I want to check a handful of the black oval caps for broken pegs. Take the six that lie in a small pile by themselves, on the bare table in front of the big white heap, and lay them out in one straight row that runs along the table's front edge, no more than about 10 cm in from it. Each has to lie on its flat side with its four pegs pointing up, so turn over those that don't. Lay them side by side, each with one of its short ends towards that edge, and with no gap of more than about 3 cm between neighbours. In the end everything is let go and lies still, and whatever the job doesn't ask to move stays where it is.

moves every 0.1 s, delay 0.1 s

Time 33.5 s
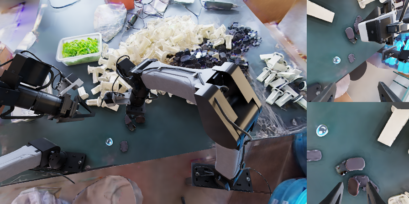C561 R473646314465593488495511599051 L443617300562578503578438488066

R499471504509502505500
R502477505514505502500
R505488505519509497500
R507504504521511492500
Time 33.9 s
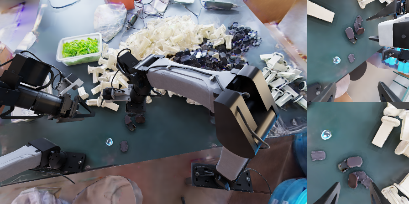C561 R475638314462592498498501600051 L443617300562578503578438488066

R504511505522512491500
R503514508523513491500
R503512511523514492500
R500507513520512495500
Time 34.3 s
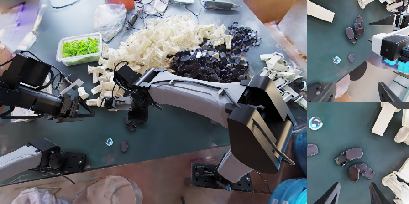C561 R478642311472595513503487599051 L443617300562578503578438488066

R498503513518510496500
R498501512516509497500
R498502509515508497500
R498502507513507498500
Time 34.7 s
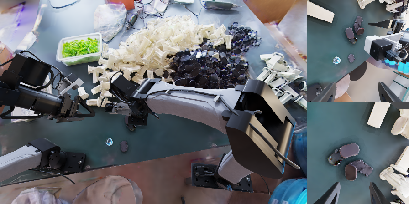C561 R479645312481594527508474596051 L443617300562578503578438488066

R497502506512506499500
R497502506511505499500
R496501505510504500500
R495499506509504501500
